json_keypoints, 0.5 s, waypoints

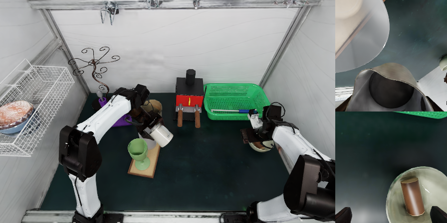R 355 -393 99, 43 -11 -89, 7 -98 16, 93. L 333 68 166, -12 -56 -82, 60 -70 39, 73. Camera -78 14 792, 65 1 -76, 1 -100 -1
{"right": {"points": [302.5, -379.6, 206.4, 350.5, -337.3, 90.3, 358.7, -448.4, 108.0]}, "left": {"points": [347.4, 135.2, 264.2, 360.8, 35.8, 183.7, 305.1, 100.5, 147.8]}}

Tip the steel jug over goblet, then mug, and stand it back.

{"right": {"points": [302.6, -379.5, 206.3, 350.4, -336.7, 90.1, 358.7, -448.8, 107.9]}, "left": {"points": [296.7, 60.5, 273.1, 335.6, 34.9, 159.6, 307.7, 77.3, 152.1]}}
